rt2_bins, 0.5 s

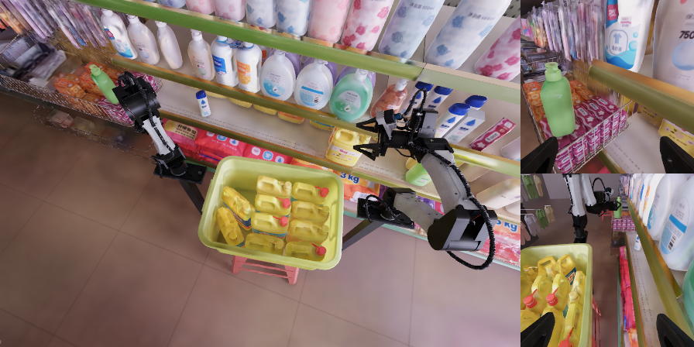R 149 -228 397, 6 97 -22, 100 -7 -3, 93. L 269 688 312, 77 64 -2, 64 -76 5, 93. Camera -407 -17 1077, 45 10 -89, 22 -98 0

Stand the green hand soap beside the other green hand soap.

0 128 128 128 128 128 128 1 123 161 111 126 132 146 0
